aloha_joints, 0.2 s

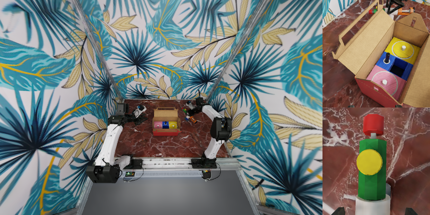R joints 1 110 85 -43 -18 -27, 448 -247 108, 35 31 -88, 53 -84 -9, 58. L joints -1 66 71 -54 47 40, 274 173 301, 43 -73 -53, -86 -50 0, 38. Camera -105 62 890, 63 -2 -78, -1 -100 2
[-0.014, 1.144, 1.232, -0.942, 0.821, 0.704, 0.41, 0.012, 1.911, 1.487, -0.742, -0.308, -0.467, 0.63]

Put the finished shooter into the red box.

[-0.014, 1.144, 1.232, -0.942, 0.821, 0.704, 0.41, 0.021, 1.942, 1.483, -0.737, -0.303, -0.450, 0.63]
